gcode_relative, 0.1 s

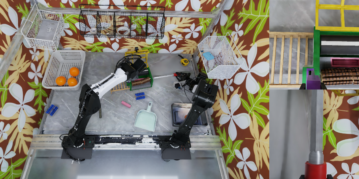R 486 -372 71, 71 67 -19, 22 5 97, 24. L 411 -4 157, 55 11 -83, 19 -98 0, 14. Camera -161 -26 981, 49 -2 -87, 0 -100 2

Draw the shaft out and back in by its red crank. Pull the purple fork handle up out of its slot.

T1 G91 G1 X0.0 Y0.0 Z0.0 A0.0 B0.0 C0.0 S17.9
T2 G91 G1 X0.0 Y0.0 Z0.0 A0.0 B0.0 C0.0 S7.7
